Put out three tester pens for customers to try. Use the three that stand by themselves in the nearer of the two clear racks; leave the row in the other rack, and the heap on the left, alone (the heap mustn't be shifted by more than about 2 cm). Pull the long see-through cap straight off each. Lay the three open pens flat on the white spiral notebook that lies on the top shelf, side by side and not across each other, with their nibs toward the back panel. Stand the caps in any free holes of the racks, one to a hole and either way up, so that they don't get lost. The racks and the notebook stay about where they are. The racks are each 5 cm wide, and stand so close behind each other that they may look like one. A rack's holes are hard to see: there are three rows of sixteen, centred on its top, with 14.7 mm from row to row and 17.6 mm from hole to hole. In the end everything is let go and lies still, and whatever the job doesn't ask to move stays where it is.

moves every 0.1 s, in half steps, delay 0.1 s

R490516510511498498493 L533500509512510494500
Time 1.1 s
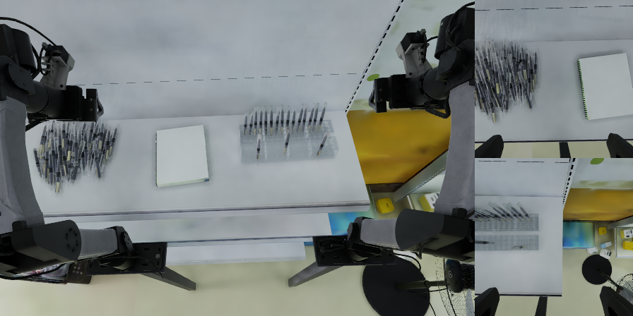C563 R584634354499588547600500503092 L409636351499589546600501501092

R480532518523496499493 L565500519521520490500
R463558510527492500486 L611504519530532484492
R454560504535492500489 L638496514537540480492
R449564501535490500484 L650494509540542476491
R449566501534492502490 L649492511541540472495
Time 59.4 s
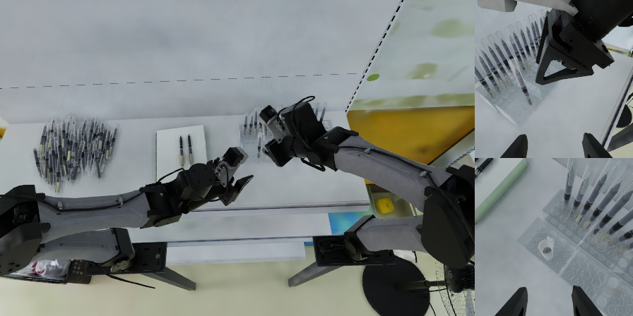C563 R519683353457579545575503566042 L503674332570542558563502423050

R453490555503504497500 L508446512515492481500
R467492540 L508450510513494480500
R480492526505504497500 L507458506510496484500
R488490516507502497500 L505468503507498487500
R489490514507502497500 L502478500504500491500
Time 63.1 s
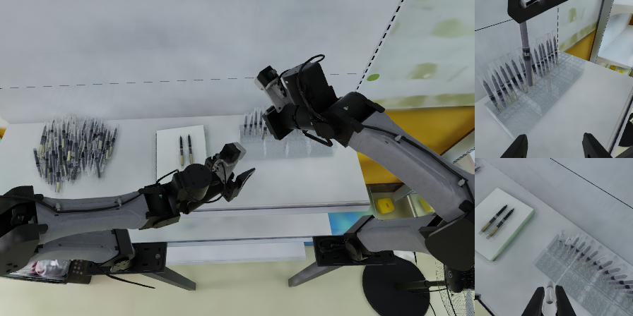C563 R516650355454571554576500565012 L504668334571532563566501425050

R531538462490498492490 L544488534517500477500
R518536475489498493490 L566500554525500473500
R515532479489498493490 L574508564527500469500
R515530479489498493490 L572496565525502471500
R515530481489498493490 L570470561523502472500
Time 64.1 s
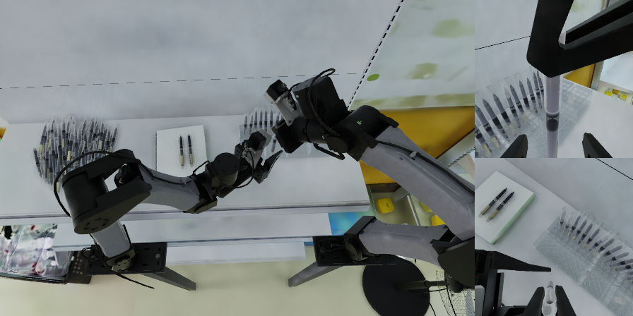C563 R521654349457574551576500565012 L523672349573514566567501426050

L510498508
L510498510
L510498510
L508498508
L505496505
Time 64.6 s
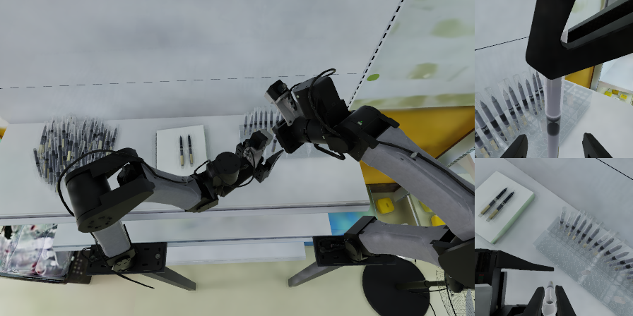C563 R521654349457574551576500565012 L524672350574513566566501425050

L502496502
hold
hold
hold
hold
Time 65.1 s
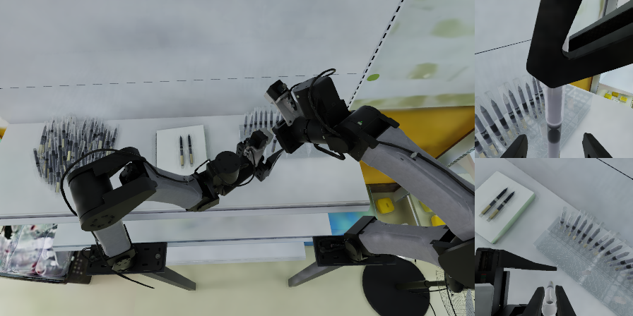C563 R521654349456574551576500565012 L524671351574512566566501425050

L500502500500500500460
L500502500500500500460
L500502500500500500470
L500500498500500500490
L500500498500500500492
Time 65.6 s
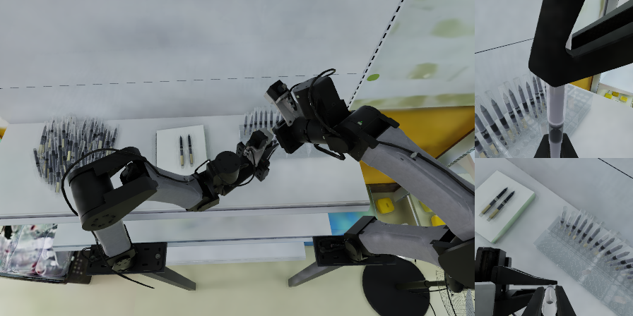C563 R521654349457574551576500565012 L524672351574512566566501425009

L500500498500500500492
L500500498500500500492
R492464508507500506490 L497530497493500513492
R486430517510500508490 L491562494487500524492
R480380524516500512490 L485580493480500534492
R475336529520500519490 L476604488473500545492
R476322523522498521490 L469616483471500555492
R478320516521496523490 L462644477465500566492
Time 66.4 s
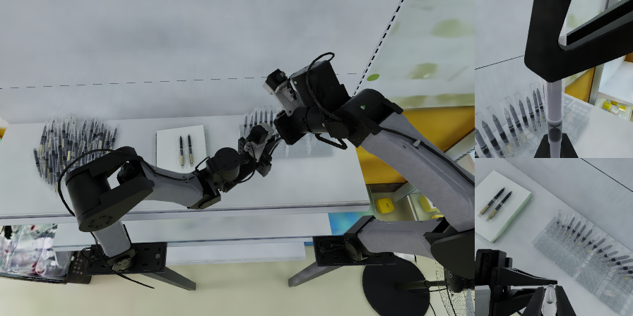C563 R522646350461578549577498564012 L526664352575505567567499425009

R485358503516496520490 L464662476462500569492
R496416491506496510490 L466640476468502559492
R487520503486496491490 L445582455460494540492
R470568524476498480490 L418554435447482535492
R452578549478498481490 L385532435432472528492
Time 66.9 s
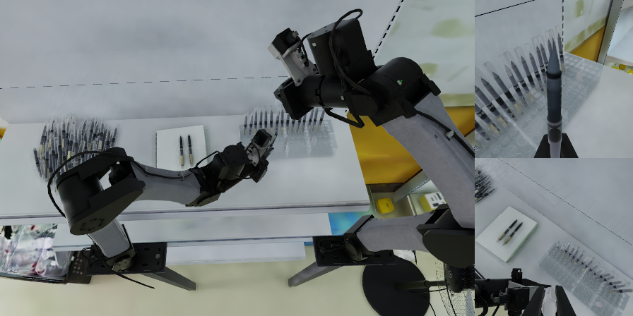C563 R519626353454570555576500564012 L520680350568536564567505426009

R444572557481498483490 L360522448425462524492
R459582548485498486490 L343542479421456525492
R470594541488496489490 L339558497416456526492
R485610531489496487490 L341556504415456524492
R491630531485496486490 L348548495416460520492
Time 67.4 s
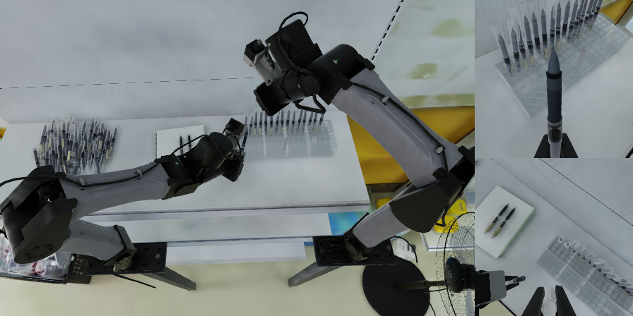C563 R511643361462582544576500565012 L498681348550566557582486445009

R495642532484496482490 L354536486418462517492
R501644533485498482490 L357530480419464515492
R503638531487498483490 L358532476417464514492
R504632530487496485490 L361538473415466514492
R504608528492498490490 L363546471413466515492
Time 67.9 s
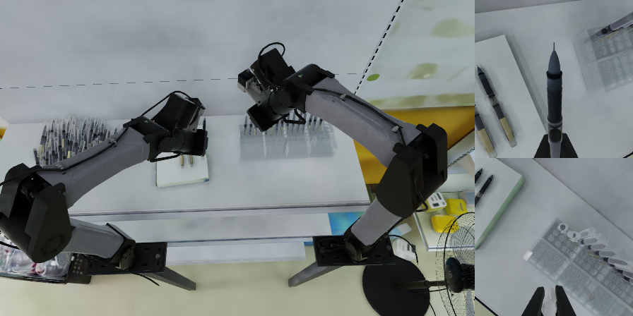C563 R511669364472591532576501565012 L471684356532588536594474479009

R503588521495498493490 L366542466413468515492
R507572506497496495490 L392544468426476512492
R511570496495496493490 L416548465437482508492
R512558494495496493490 L450558450452492506492
R511542498495496495490 L473564445465498502492
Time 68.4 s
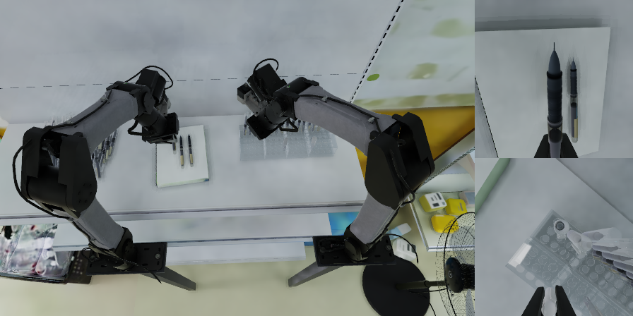C563 R512683366476593528576500565012 L449692363521597509597478510009

R508526502 L487542446475502503492
R508522502 L493530447477502501492
R508524500 L492520453479502501492
R508524500497498495490 L494518456481502502492
R509522498 L492518455481500502492
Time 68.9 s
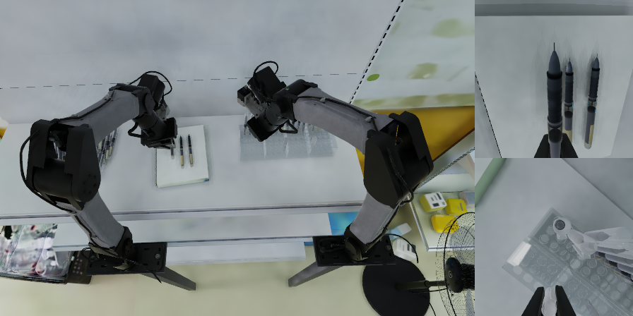C563 R512685366476593528576500565012 L447697361521598503597479512009

R507516497 L492518455481500502492
R504508499 L493514459484500500492
L493510466485500501492
L495504474489500502492
L498502483491500502492
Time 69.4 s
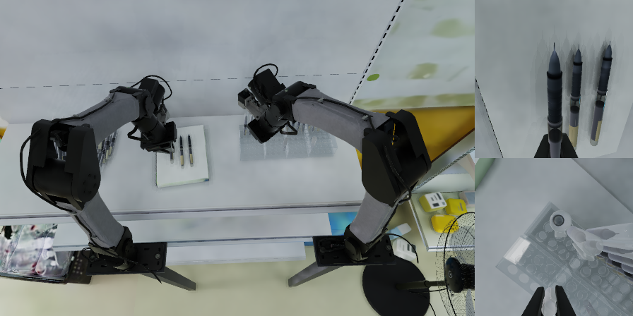C563 R513687366477594526575500566012 L446698358521598499597480512009

L498500489
L499500494
hold
hold
hold
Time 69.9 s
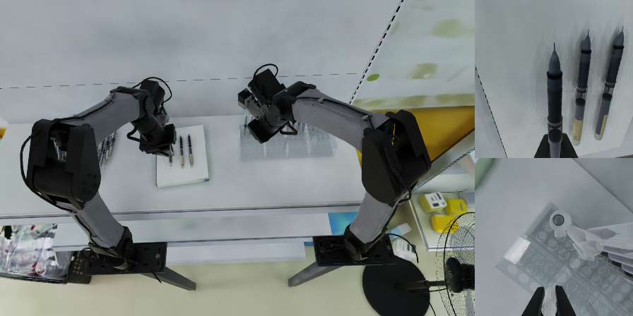C563 R513687366477594526575500566012 L446699356520598495597481513009

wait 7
R502504498505484495490 L501510506504500499492
R507508495508468490490 L502520511
R505512497508476492490 L500524508
R502508500505488497490 L502526509
R499504506 L501522506
R499506504 L501520506502500498492
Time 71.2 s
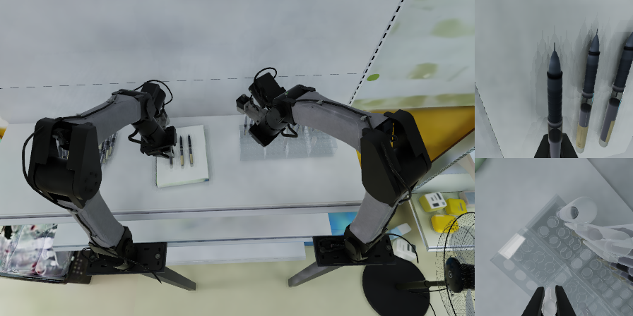C563 R514689365478594525569497573012 L446701355520598494597481513009

R502508502 L501514506
R502510500 L503510507
R502512498 L503506507
R503514497 L503506507
R503518495 L503506507
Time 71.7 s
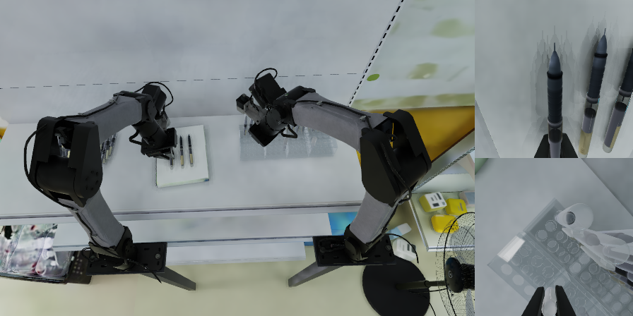C563 R514690366477593527569496572012 L446703355520598494597481513009

R503518497 L503506507
R503516497 L501504506
R501514496 L501502506
R501512496
R501510496
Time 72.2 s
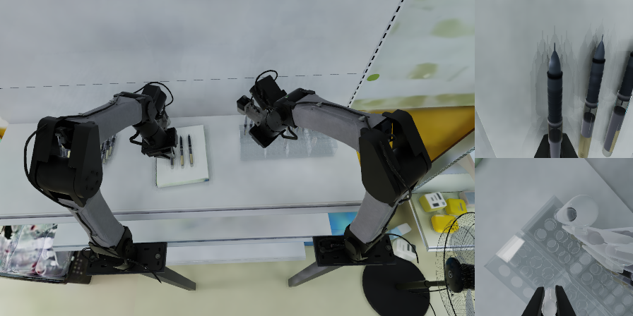C563 R514692366477593527569496572012 L446703356520598495597480513009

R501510496
R501508496
R501508496
R500508498
R500506498
R500506498
R500504498
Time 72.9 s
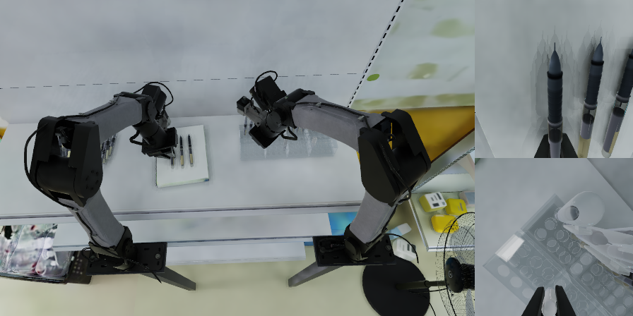C563 R514692366477594527568496573012 L446703356521598496597480513009

R500504498
R500504498
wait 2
R500504500503500505490 L500500498500500500514
R499504504506500512490 L500500498500500500510
R502506502510502519490 L500500498500500500508
R502508502511502525490
R502510500511502531490 L489464483493500503500
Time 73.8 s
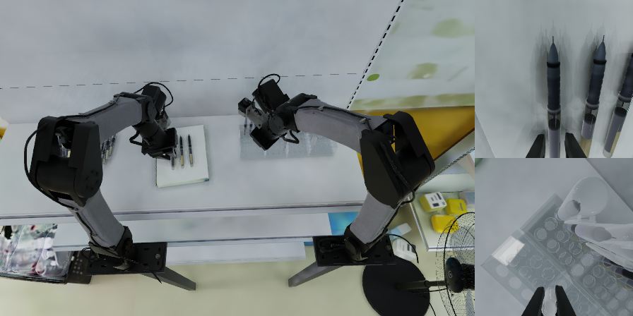C563 R514693365473592530569497573012 L446704356521598495597480513019

R502510500511502533490 L478430469487502503500
R502510500511502531490 L460394460489502502529
R502508498510502529490 L447366464498502500529
R503504497507502524490 L443364473508502500538
R504500493504504519490 L449376482513502499523
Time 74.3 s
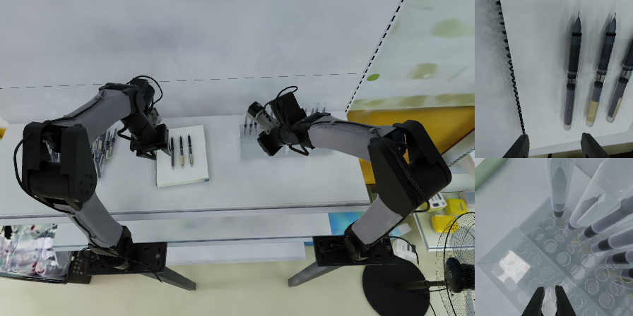C563 R515697366457582537569503572012 L439693352520598491597481515053

R504502493499504512490 L471416485508504500512
R506502491497504505490 L487448485504504501500
R506504491493504503514 L497466485
R507504489493504503514 L500468492
R507504489493504503511 L499468496506502501500
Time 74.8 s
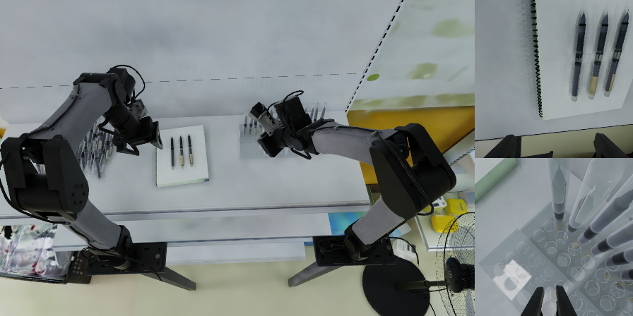C563 R515697366452578541569504572018 L434684351521598493597481514070

R505504487491502502500 L500468498508502500500
R505504487492502500500 L500472500508502500500
R505504487492502500500 L500480502506500501500
R505504487492502500500 L500490502
R505502487492502500500
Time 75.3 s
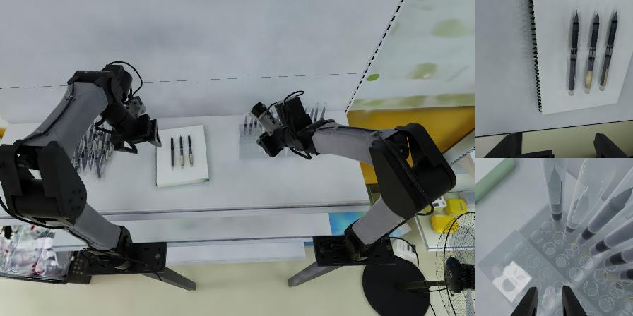C563 R515697366452578541569505572024 L434680351521598496597480513070

R517486469488498497500
R532470448483496494500
R552446442485494495519
R562424452492494498519
R569406476503494503527
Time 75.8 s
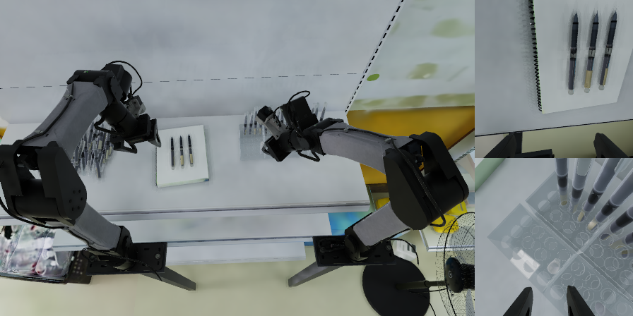C563 R521695358455583532571511570037 L434679350521598496597480513070

R568398491511492507517
R557398513519492506520
R542394530527494506512
R516406538529492507506
R498420536529490507500
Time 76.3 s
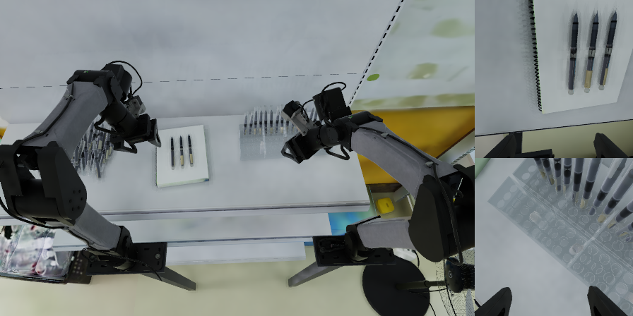C563 R536685354456585531574514566070 L434679350521598496597480513070

R487436532527488506500
R487440532527490506500
R488438536527492506500
R488438536527492506500
R488444534525494506500
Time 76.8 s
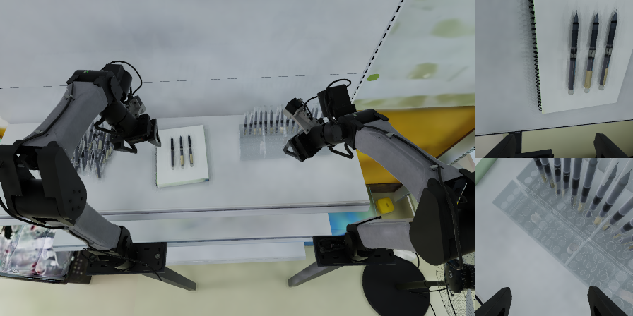C563 R537682355455583531572513569070 L434679350521598496597480513070

R492460525520496504500
R494480517512498503500
R497490514508500502500
R497492514
R498494510
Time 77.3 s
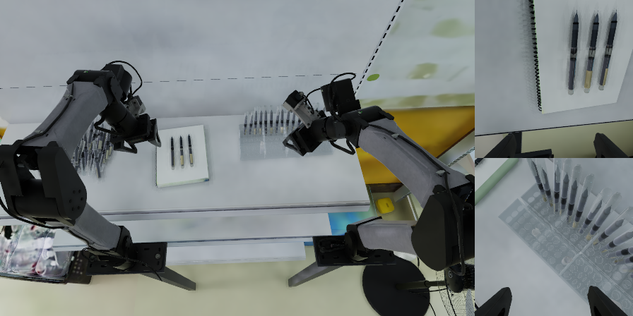C563 R536676358452580537570508571070 L434679350521598496597480513070

R499498506
hold
hold
hold
hold
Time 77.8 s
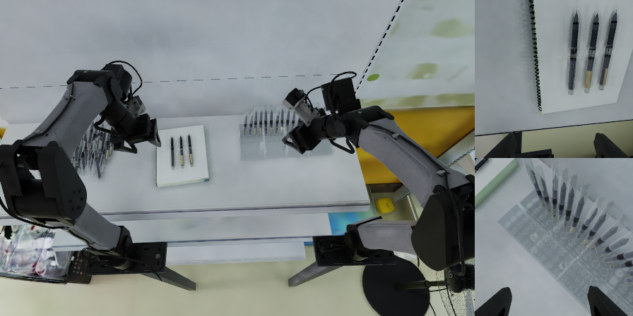C563 R535675359452579539570507572070 L434679350521598496597480513070

hold
hold
hold
hold
R500504498
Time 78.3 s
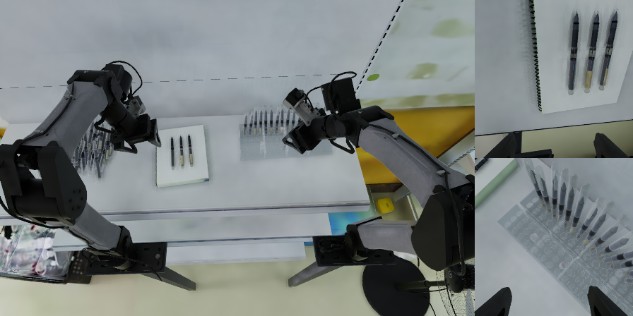C563 R535675359452579539570507572070 L434680350521598495597480514070

hold
hold
hold
hold
hold
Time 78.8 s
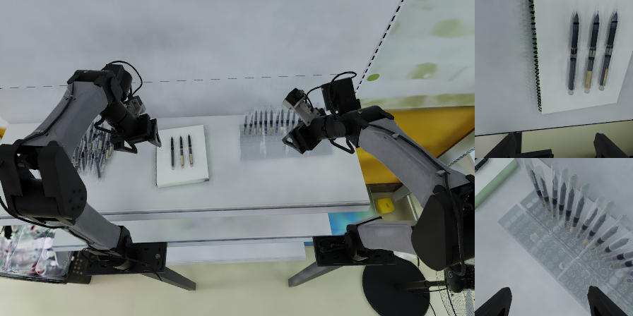C563 R535675359452579539570507572070 L434680351521598496597480513070

done
